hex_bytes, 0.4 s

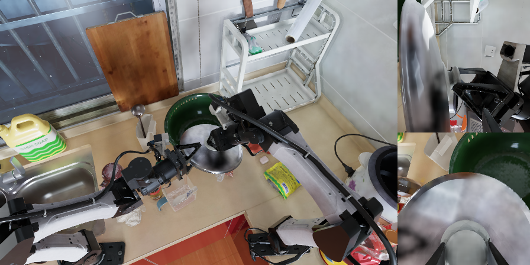R 44 620 386, -50 80 34, 80 27 54, 42. L -14 613 343, 80 0 60, 1 -100 -1, 42. Camera 875, -1 83 55, 100 1 0

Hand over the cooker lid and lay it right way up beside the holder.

7FD8038027FA8097F9FFF8007F37FE81E7F1814FFF
